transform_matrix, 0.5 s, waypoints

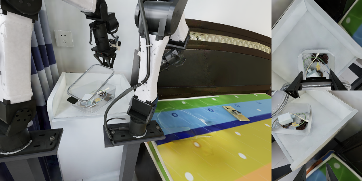R 226 -257 236, 45 56 -70, 77 -63 -1, 31. L 302 -91 256, 22 -24 -95, -71 -70 2, 45. Camera -320 -37 440, 84 -30 -45, -27 -95 14
right matrix: 0.452 0.773 0.446 0.226 0.536 -0.635 0.557 -0.257 0.713 -0.013 -0.701 0.236; gripper: 0.031
left matrix: 0.665 -0.715 0.217 0.302 -0.672 -0.699 -0.243 -0.091 0.325 0.016 -0.946 0.256; gripper: 0.045

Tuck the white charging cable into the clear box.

right matrix: 0.441 0.767 0.465 0.230 0.522 -0.641 0.562 -0.261 0.730 -0.005 -0.684 0.239; gripper: 0.032
left matrix: 0.672 -0.713 0.202 0.312 -0.680 -0.701 -0.213 -0.101 0.293 0.006 -0.956 0.243; gripper: 0.027
